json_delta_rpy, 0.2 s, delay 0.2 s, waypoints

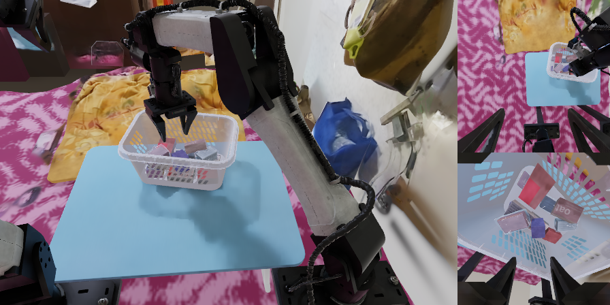R 366 53 153, -8 -3 -100, 46 -89 -1, 53. L 273 266 404, 43 -3 -90, -3 -100 1, 93. Camera -166 -11 576, 73 -10 -67, -9 -99 5

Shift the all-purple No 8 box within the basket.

{"right": {"position": {"x": -3.1, "y": -2.8, "z": -10.9}, "rotation": {"roll": -0.3, "pitch": 1.8, "yaw": 3.2}, "grip": 0.57}, "left": {"position": {"x": -0.3, "y": -0.4, "z": 0.6}, "rotation": {"roll": 0.2, "pitch": 0.0, "yaw": -0.3}}}
